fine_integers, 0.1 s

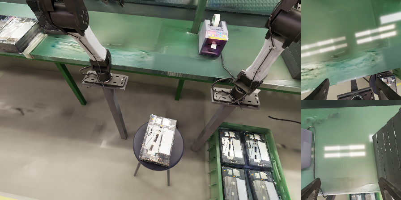R 261 -470 252, 55 -2 -83, -4 -100 0, 95. L 237 294 255, 39 -13 -91, -23 -97 3, 78. Camera -482 10 603, 55 9 -83, 17 -99 1
26066,-47038,25211,30007,-667,9014,9460,23704,29370,25519,29737,-3364,6348,7751

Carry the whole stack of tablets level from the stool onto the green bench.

23832,-43456,23463,30302,-802,6715,9460,22612,27068,24592,29053,-4805,6484,7622
